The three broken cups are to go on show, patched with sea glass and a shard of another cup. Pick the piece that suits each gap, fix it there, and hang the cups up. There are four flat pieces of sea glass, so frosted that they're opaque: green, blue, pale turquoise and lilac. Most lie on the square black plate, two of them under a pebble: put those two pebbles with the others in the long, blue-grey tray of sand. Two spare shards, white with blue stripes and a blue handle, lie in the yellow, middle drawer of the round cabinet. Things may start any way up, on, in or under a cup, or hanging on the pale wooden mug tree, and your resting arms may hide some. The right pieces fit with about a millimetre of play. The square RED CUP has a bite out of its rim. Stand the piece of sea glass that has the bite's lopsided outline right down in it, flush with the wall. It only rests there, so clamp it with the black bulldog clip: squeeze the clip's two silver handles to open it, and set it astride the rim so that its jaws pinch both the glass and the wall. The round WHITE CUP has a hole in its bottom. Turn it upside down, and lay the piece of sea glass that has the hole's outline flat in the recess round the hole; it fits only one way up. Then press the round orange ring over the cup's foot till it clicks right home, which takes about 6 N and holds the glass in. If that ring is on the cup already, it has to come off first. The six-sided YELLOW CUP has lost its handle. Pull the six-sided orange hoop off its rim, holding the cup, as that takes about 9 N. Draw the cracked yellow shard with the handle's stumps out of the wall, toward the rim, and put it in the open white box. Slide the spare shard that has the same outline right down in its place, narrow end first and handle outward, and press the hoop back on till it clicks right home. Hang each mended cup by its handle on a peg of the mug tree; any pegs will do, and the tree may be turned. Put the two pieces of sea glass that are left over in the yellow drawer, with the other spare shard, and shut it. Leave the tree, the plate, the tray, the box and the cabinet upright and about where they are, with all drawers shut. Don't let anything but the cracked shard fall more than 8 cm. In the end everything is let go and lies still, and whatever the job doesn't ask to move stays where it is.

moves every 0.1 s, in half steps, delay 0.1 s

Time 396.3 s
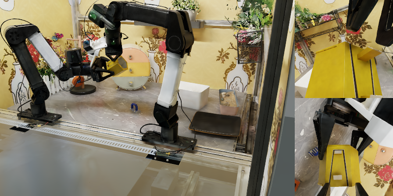C520 R463562542490575565482434573034 L464578552598492481484532407067

R492532508496498501500
R492530506494498500500
R492526503494498500500
R492518500496498501500
R493520499494498500500
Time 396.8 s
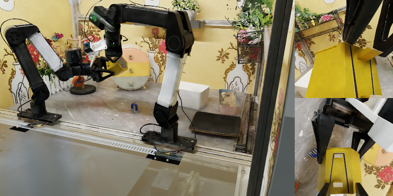C520 R463564543490575566483434573034 L464578552598492481484532407067

R493520499494498500500
R494520497494498500500
R496518499
R497514500
R497508500
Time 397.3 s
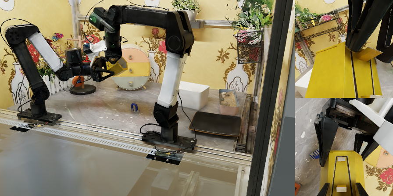C520 R462566543489576564483435574034 L464578552598492481484532407067

R497504500
hold
hold
hold
R500502500499500499474
R500502500499500499474
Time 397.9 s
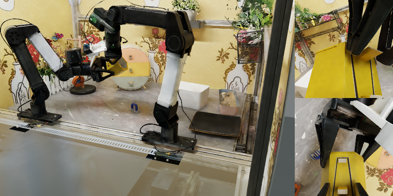C520 R462566543489576564483435574021 L464578552598492481484532407067

R500502500499500499487
hold
hold
hold
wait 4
R511492494
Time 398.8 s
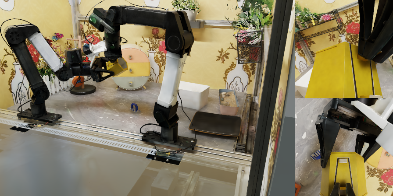C520 R462567543489577563482436574010 L464578552598492481484532407067

R523484491
R538472484
R555462476
R578450470
R590444469
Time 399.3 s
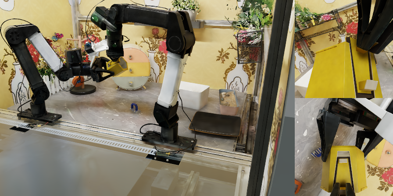C520 R468563541490577563483436575010 L464578552598492481484532407067

R569456476
R566474493496504504500
R569490510492506506500
R583496521489510508500
R557492508493504510500
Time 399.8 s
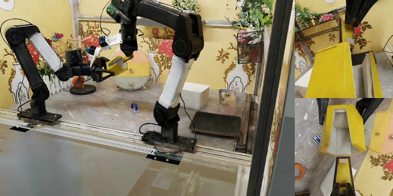C520 R483560543493580560490439579010 L464578552598492481484532407067

R547504510490500510500
R544518521487500510500
R557528537486506511500
R537522528490502510500
R527524533489500511500
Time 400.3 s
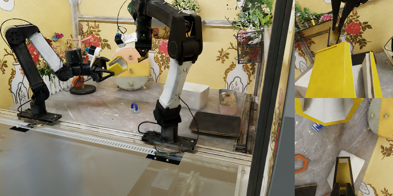C520 R497563549495584554501446584010 L464578552598492481484532407067

R531526540489502514500
R545530548489506514500
R531520537493502513500
R527520535493500513500
R531522540493502513500
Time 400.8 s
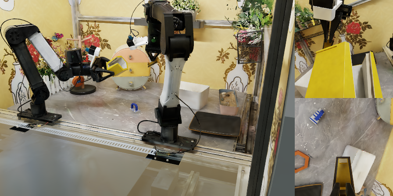C520 R506569557494589545510456589010 L464578552598492481484532407067

R544526549492508514500
R530514541497504511500
R528510542497504511500
R533510544497504511500
R545518551496508513500
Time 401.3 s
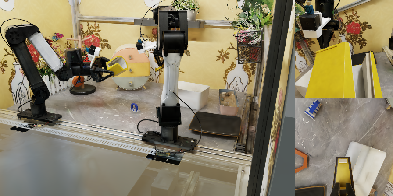C520 R517577566492593536521467592010 L464578552598492481484532407067

R534518537496506510500
R531518537496504510500
R533516541496506510500
R545524551493510513500
R535522535493508510500
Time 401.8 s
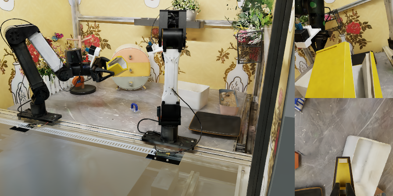C520 R526584574490595530529474592010 L464578552598492481484532407067

R533524532493506510500
R533522532493506510500
R542528542490510513500
R533526530490508510500
R530532527489508511500
